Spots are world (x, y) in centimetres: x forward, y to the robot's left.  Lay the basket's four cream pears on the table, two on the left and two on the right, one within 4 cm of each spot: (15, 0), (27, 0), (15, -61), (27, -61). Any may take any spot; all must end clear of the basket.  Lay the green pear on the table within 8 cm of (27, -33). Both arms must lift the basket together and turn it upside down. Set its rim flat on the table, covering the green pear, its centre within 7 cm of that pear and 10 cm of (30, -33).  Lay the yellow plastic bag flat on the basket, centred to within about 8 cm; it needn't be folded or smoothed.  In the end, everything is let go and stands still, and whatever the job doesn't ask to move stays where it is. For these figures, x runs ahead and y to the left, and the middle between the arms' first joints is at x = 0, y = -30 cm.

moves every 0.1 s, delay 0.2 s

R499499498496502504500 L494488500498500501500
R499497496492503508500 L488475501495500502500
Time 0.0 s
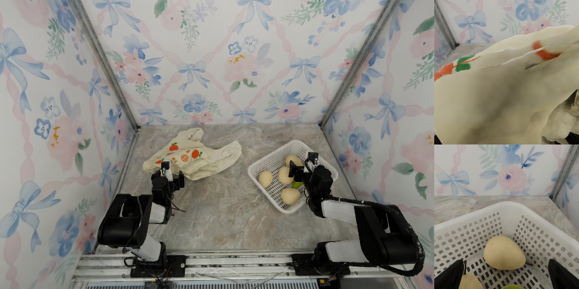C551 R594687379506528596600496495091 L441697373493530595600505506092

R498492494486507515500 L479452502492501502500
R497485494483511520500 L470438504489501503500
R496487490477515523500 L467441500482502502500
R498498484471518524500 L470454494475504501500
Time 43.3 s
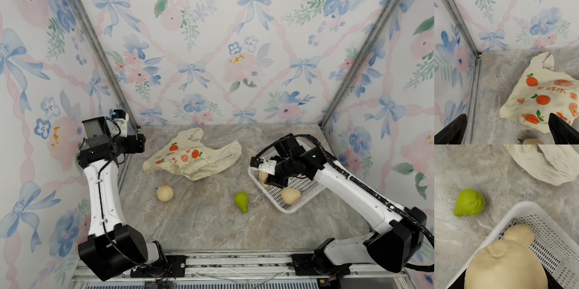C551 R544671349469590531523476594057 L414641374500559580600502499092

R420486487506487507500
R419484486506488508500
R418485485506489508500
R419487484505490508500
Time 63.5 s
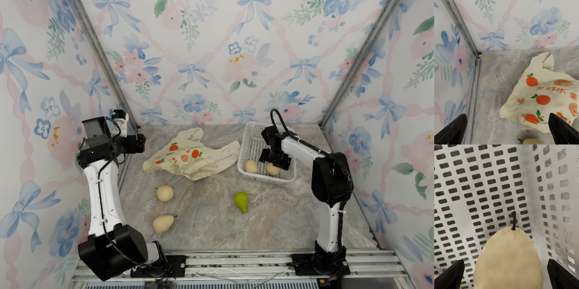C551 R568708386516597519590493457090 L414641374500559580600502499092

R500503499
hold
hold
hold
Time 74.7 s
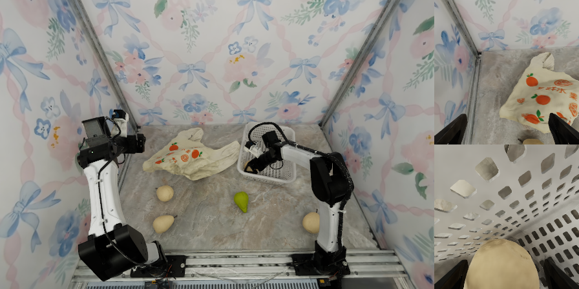C551 R539712386449585516566527570082 L414641374500559580600502499092

hold
hold
hold
hold
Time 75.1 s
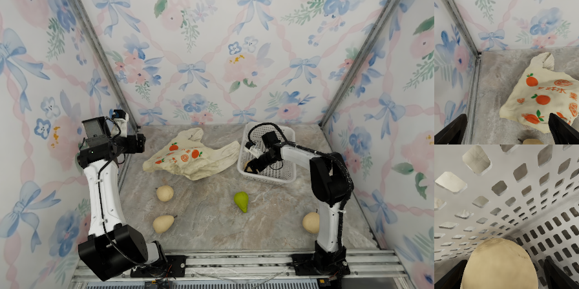C551 R539712386450585516567526570082 L414641374500559580600502499092

R501499499500500500495
R501499499500500500495
R501499499499500500490
R500499498499499500490
R500498498499499501490
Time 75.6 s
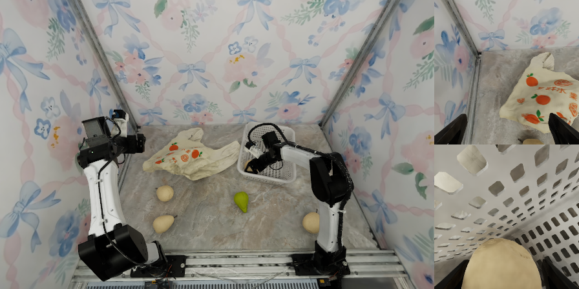C551 R539712387450585517567525570074 L414641374500559580600502499092

R500498500500499501490
R499497500500500501490
R499497501500500501490
R499497501500500501490
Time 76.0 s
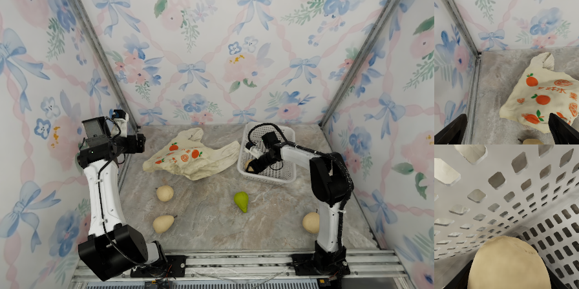C551 R539713386451586516567526569059 L414641374500559580600502499092

R499497501501500501490
R499497502501500501490
R499497502501500501495
R499497501501500501495
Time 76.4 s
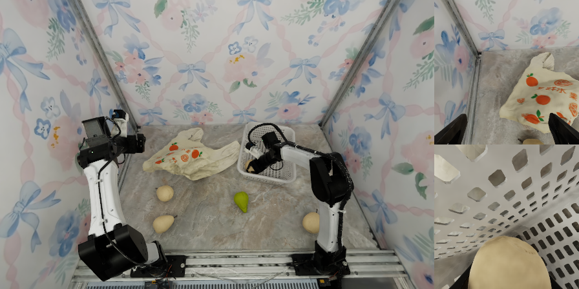C551 R539713386451586516567526569055 L414641374500559580600502499092

R502483500501499501495
R506469498501499501505
R512446496
R517424496
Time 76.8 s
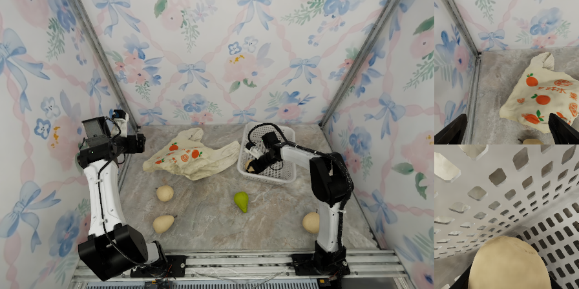C551 R540712385451586515567527569055 L414641374500559580600502499092

R522410496503499501500
R525407490
R535421475499500500500
R544436461496502499500
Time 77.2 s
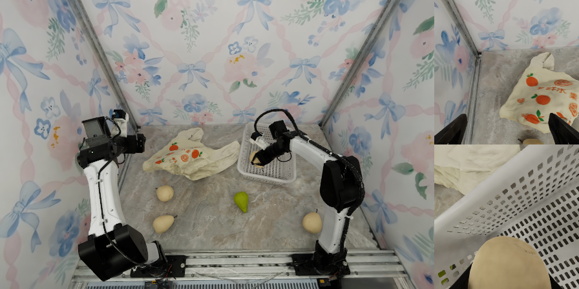C551 R545687387450584519568525569055 L414641374500559580600502499092

R556461446495506499500
R561477442496508499500
R564493438497511499500
R563500441498513500500
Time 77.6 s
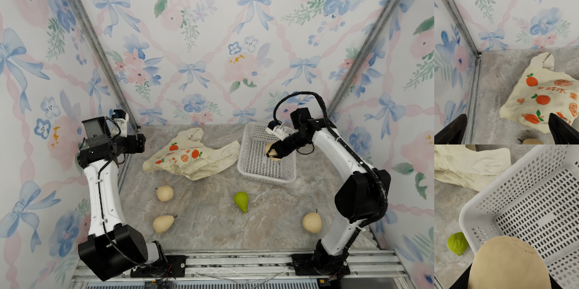C551 R559671378451584522572525565055 L414641374500559580600502499092

R561508445499516500500
R559512448500518500500
R548530457501517500500
R537544467501514500500
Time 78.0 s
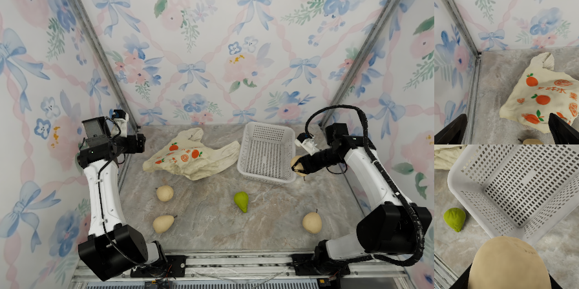C551 R585671356458585530585526546055 L414641374500559580600502499092

R522559483502508500500
R515563497504504499500
R508559509506501498500
R505553517508500498500
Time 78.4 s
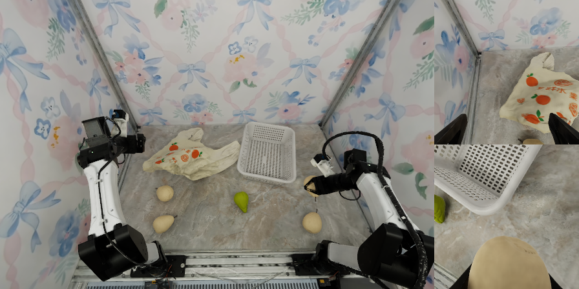C551 R594690344461587531590530531055 L414641374500559580600502499092

R504542520508500498500
R504535519507500498500
R503524517507500498500
R502519514506500499500
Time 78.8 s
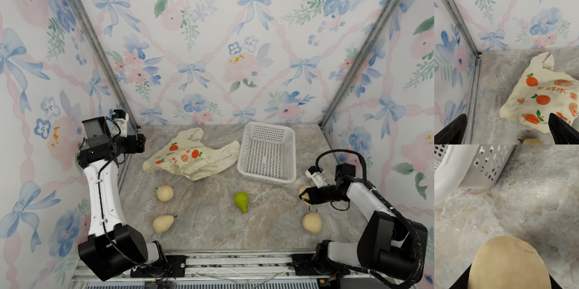C551 R594706345462586533591528531055 L414641374500559580600502499092

R501513510504500499500
R501507507
R500503506
R499503503
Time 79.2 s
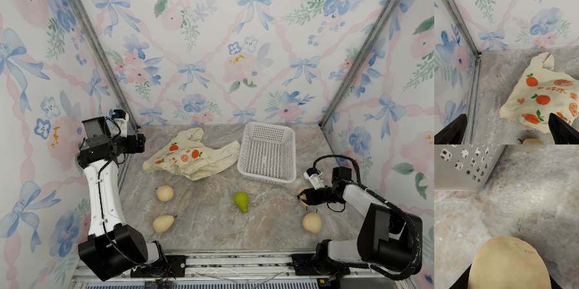C551 R595710347463586536591526531055 L414641374500559580600502499092

R499504502
R499504501
R499504500
R499503500
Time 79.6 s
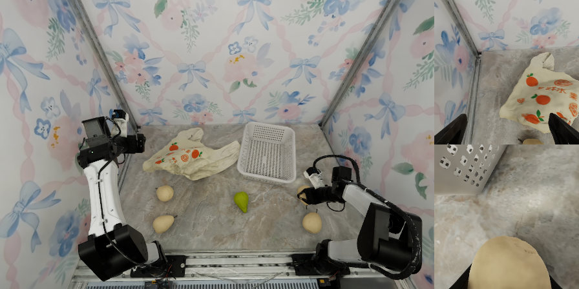C551 R595710348464585538591525532055 L414641374500559580600502499092

hold
hold
hold
hold
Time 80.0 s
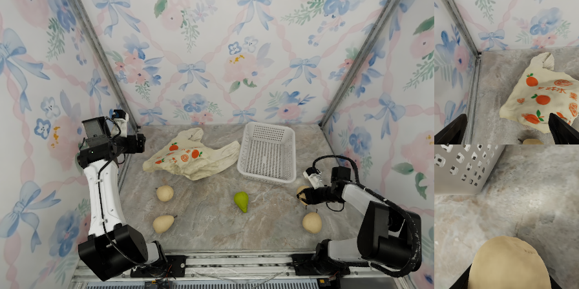C551 R595711348463585537591525532055 L414641374500559580600502499092

R500502499 L506503503501504501500
R500505499 L512505505503508502500
R500506499 L523509508505513505495
R500506500 L530510510507518507495
R500504502501499500528 L540506513510523509493
R501503502501499500528 L543501515514526511500
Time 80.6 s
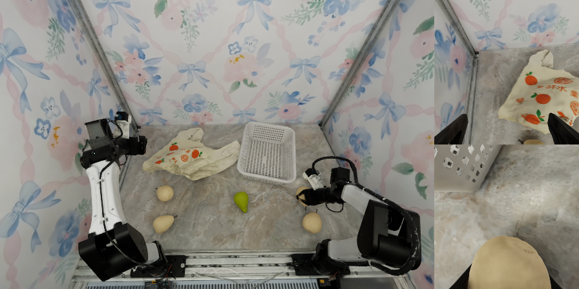C551 R595713348463586536591526532055 L418646376505560580600504492088

R500500502501500500518 L545501516516527511494
R500498501 L546502516517528512500
R503483497 L547501517519528512494
R506469494 L547501517520528512500
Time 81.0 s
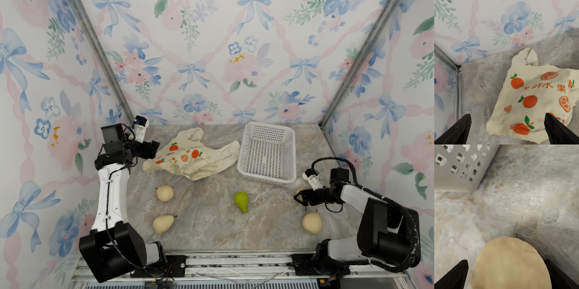C551 R595713348463585537591526532082 L430651380520554582594513469081

R510448490 L547502518520528511494
R513432489502499499500 L546504518520528511495
R511438492506495499500 L546507519520527511493
R505452492509492499500 L547510517519527511500
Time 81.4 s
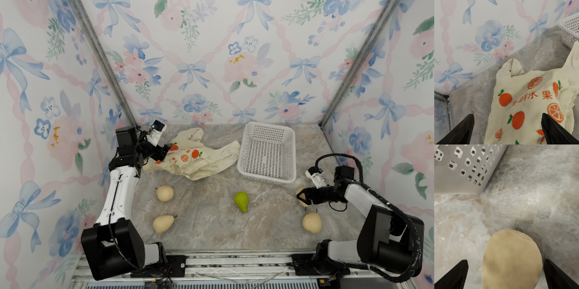C551 R597705348464585538592525531082 L442653384534545582583527451075

R500473501515487498495 L548510516520527510494
R499482513523483495495 L548509515521527510500
R500484526531480492490 L548510515522526509494
R502486533537479489492 L549510514522526509500
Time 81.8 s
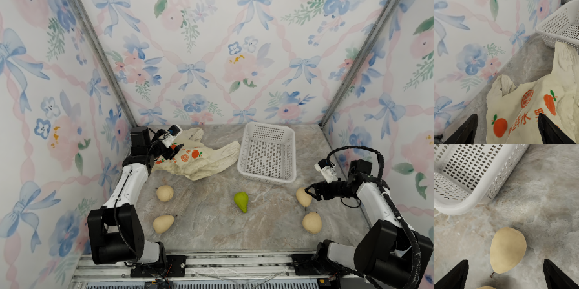C551 R600691348462581545590520539079 L455658389551537578565543437067

R504484537540478487490 L549510513523526508494
R506481540542478485494 L549510512523525508495
R507480542543478483492 L548508512524525507493
R506481541543478482495 L548506513526525507495
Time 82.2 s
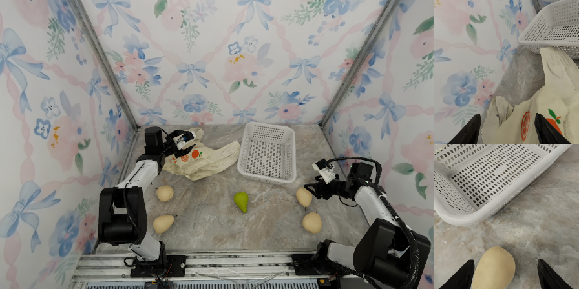C551 R599690357456565562580497560066 L471665395568529568542560432059

R506480540543478480492 L548502514527524506494
R507478539544478479494 L549501514528524505500
R507477538544479478492 L549502513528524504493
R507478537544479478495 L549504512528524504495
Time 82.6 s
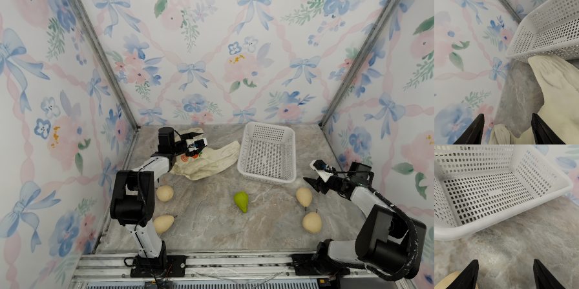C551 R599689367450550571566469568057 L483670399579523557525573437053

R506478535544480477492 L548508510527523503494
R505477534544480476494 L548510509527522503500
R505475534545480475493 L547515506527522502495
R505473534545481475500 L545518505527521502500
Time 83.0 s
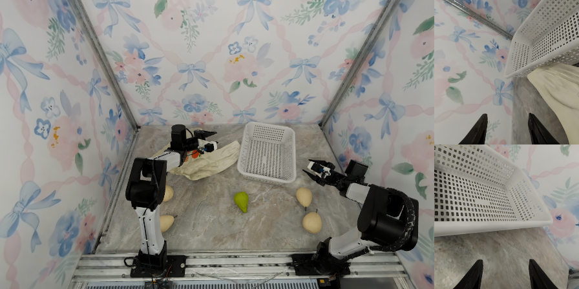C551 R600689377441532575546437563048 L497673405589514543509587452046

R501480529543482476500 L542522503527521501500
R498488524540482478500 L540525501526520501500
R493497519537483479500 L536525499524518500500
R490502516535484480500 L532525497521516500500
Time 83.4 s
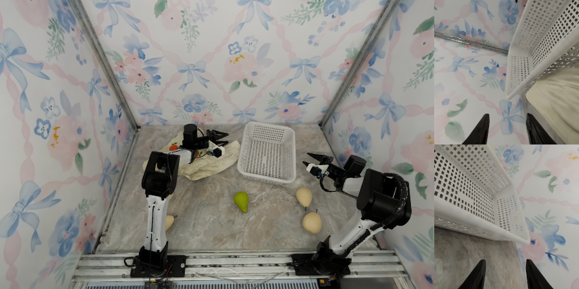C551 R600687387431514571520409538043 L512680409596506526499598478042

R490502512531487483500 L525521495517513500500
R492501510528489485500 L520517496514511500500
R497496508521493489500 L512512495509508500500
R500493506515497492500 L508508496506505500500
